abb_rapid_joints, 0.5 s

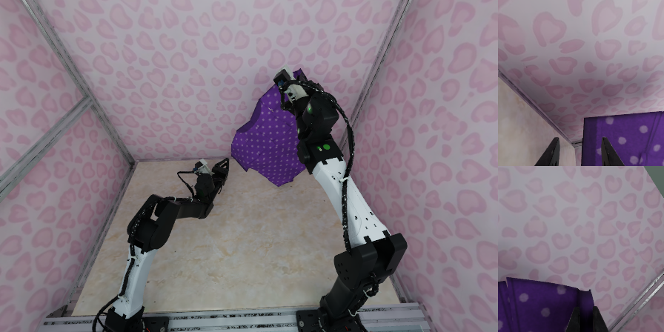R joints 13 98 109 9 14 -51, 513 -229 561, 95 -3 32, -25 -70 67, 11. L joints -27 137 81 60 -4 -75, 583 28 147, 92 -38 7, -15 -21 97, 35. Camera -67 -64 832, 67 -1 -74, -3 -100 -2
T_ROB_R: MoveAbsJ [13.4,98.4,109.4,8.9,14.2,-50.7], vmax, fine, tool0;
T_ROB_R: g_MoveTo 10.9;
T_ROB_L: MoveAbsJ [-26.6,136.7,81.4,59.7,-3.9,-74.9], vmax, fine, tool0;
T_ROB_L: g_MoveTo 35.2;

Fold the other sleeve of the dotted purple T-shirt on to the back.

T_ROB_R: g_MoveTo 0.0;
T_ROB_L: MoveAbsJ [-26.6,136.8,81.6,60.9,-3.7,-74.9], vmax, fine, tool0;
T_ROB_L: g_MoveTo 35.6;
